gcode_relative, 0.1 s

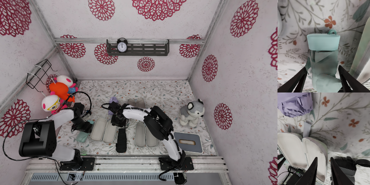R 246 93 38, 2 35 -94, -7 -93 -35, 32. L 212 318 25, -2 0 -100, -23 -97 0, 79. Camera -140 -68 862, 65 -1 -76, 0 -100 0

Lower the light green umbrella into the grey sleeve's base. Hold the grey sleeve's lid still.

T1 G91 G1 X0.0 Y0.0 Z0.0 A0.0 B0.0 C0.0 S30.6
T2 G91 G1 X0.4 Y-0.2 Z0.2 A0.0 B0.0 C0.0 S78.2
